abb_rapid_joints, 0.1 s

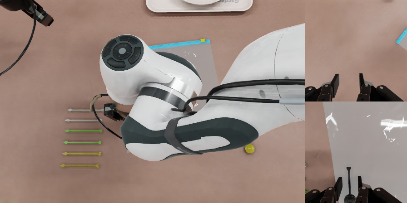R joints 61 40 5 -102 -3 142 65, 267 72 16, -1 0 -100, 6 -100 0, 32. L joints -31 8 6 -141 -15 161 30, 497 307 125, 19 -17 -97, -65 -76 0, 40. Camera -1 0 865, 35 3 -94, 3 -100 -2
T_ROB_R: MoveAbsJ [61.2,39.6,4.7,-102.5,-3.0,142.3,64.7], vmax, fine, tool0;
T_ROB_R: g_MoveTo 32.5;
T_ROB_L: MoveAbsJ [-31.1,7.5,5.8,-141.0,-14.6,161.0,29.6], vmax, fine, tool0;
T_ROB_L: g_MoveTo 40.3;

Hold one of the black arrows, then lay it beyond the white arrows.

T_ROB_R: MoveAbsJ [61.4,39.9,4.5,-102.0,-3.3,142.1,64.7], vmax, fine, tool0;
T_ROB_R: g_MoveTo 32.7;
T_ROB_L: g_MoveTo 39.8;
